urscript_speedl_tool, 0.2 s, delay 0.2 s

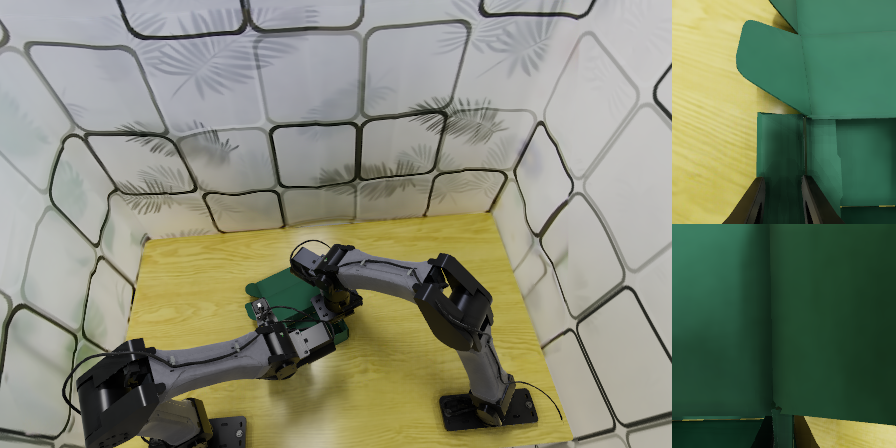R -11 937 372, 1 100 -1, 89 0 45, 8. L -151 908 292, -23 86 45, 90 1 44, 29. Camera 976, -1 83 56, 100 2 0

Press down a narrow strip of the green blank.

speedl(in_tool([0.000, 0.000, 0.000, 0.00, 0.00, 0.00]), a=5) # right
rq_move(246) # right
speedl(in_tool([0.002, -0.007, -0.008, 0.02, 0.01, 0.01]), a=5) # left
rq_move(214) # left
